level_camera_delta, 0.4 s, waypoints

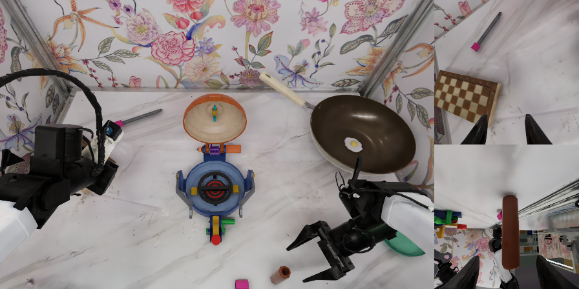R 190 599 115, -74 61 -28, 35 0 -94, 64. L -259 534 322, 4 74 67, 86 31 -40, 43. Camera 696, 1 81 58, 100 -1 0

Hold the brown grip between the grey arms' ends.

R475516499501503502501 L447519623493539519501
